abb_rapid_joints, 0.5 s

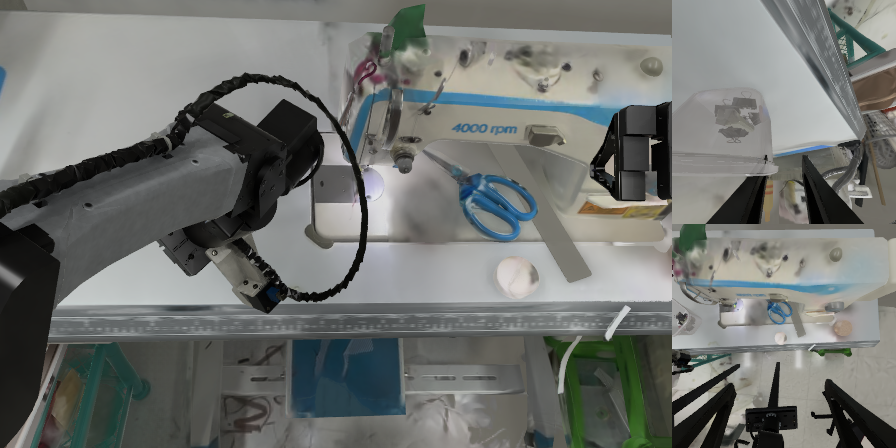R joints -13 78 99 -84 -6 -12, 277 -300 320, 46 -1 -89, -1 -100 0, 93. L joints -35 113 83 -59 -31 96, 351 107 83, 30 41 -86, -76 65 5, 36. Camera 5 2 691, 51 -10 -86, -4 -100 9
T_ROB_R: MoveAbsJ [-13.4,77.7,98.9,-84.0,-5.8,-11.5], vmax, fine, tool0;
T_ROB_R: g_MoveTo 93.2;
T_ROB_L: MoveAbsJ [-35.4,113.4,82.9,-58.9,-30.8,96.2], vmax, fine, tool0;
T_ROB_L: g_MoveTo 35.7;

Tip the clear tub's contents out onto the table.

T_ROB_L: MoveAbsJ [-37.2,113.3,74.1,-42.0,-44.3,92.6], vmax, fine, tool0;
T_ROB_L: g_MoveTo 19.3;
